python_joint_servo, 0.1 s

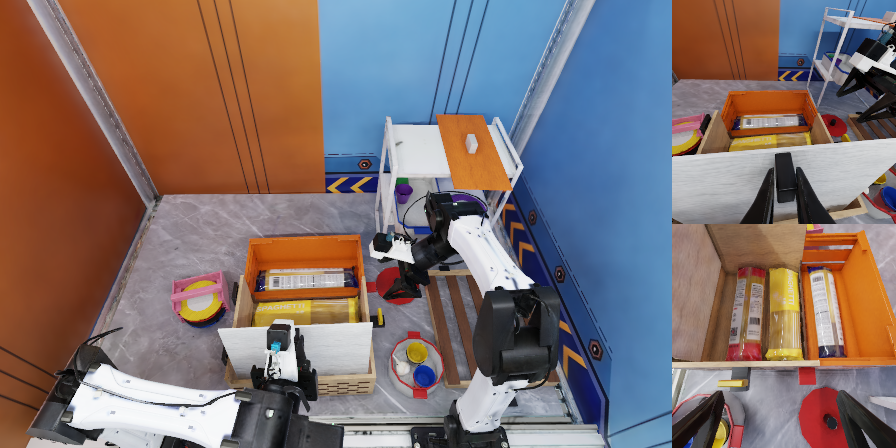R joints 5 99 85 -75 -45 -86, 304 -161 196, -4 69 -72, 100 3 -2, 94. L joints -98 89 76 -80 -71 -97, 121 24 269, 95 -10 -31, -9 -99 6, 16. Camera -140 -52 891, 65 0 -76, -1 -100 -1
right.servo_j([0.084, 1.721, 1.476, -1.306, -0.779, -1.498])
right.gripper.move(0.094)
left.servo_j([-1.711, 1.558, 1.334, -1.393, -1.246, -1.684])
left.gripper.move(0.016)

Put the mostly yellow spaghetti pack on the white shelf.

right.servo_j([0.112, 1.711, 1.449, -1.210, -0.782, -1.431])
left.gripper.move(0.011)
